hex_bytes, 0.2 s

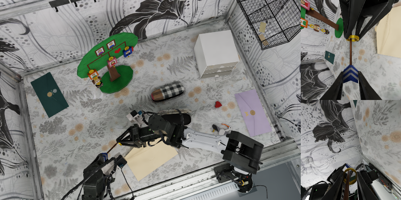R -114 933 107, -95 22 -23, 28 93 -24, 31. L -182 921 35, -2 71 70, 59 58 -57, 31. Camera 1112, 0 96 28, 100 0 0

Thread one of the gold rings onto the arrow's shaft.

7F7815817800800800FF5800800800800800800FFF
